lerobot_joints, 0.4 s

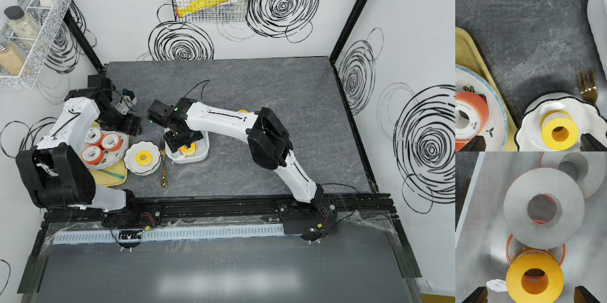R joints 63 128 114 -63 9 34, 243 121 91, 23 13 -96, 48 -88 0, 72. L joints 5 81 62 -58 5 20, 281 314 126, 24 -7 -97, -26 -97 0, 77. Camera -191 -21 841, 46 -2 -89, -4 -100 0
{"right_j1.pos": 62.7, "right_j2.pos": 127.8, "right_j3.pos": 113.9, "right_j4.pos": -62.7, "right_j5.pos": 8.5, "right_j6.pos": 33.6, "right_grip.pos": 80, "left_j1.pos": 5.2, "left_j2.pos": 80.5, "left_j3.pos": 61.5, "left_j4.pos": -58.1, "left_j5.pos": 5.3, "left_j6.pos": 19.9, "left_grip.pos": 85}

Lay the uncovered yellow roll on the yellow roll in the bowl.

{"right_j1.pos": 55.2, "right_j2.pos": 109.4, "right_j3.pos": 91.8, "right_j4.pos": -57.3, "right_j5.pos": 12.8, "right_j6.pos": 33.7, "right_grip.pos": 86, "left_j1.pos": -2.0, "left_j2.pos": 81.2, "left_j3.pos": 62.2, "left_j4.pos": -57.7, "left_j5.pos": 4.1, "left_j6.pos": 15.0, "left_grip.pos": 86}
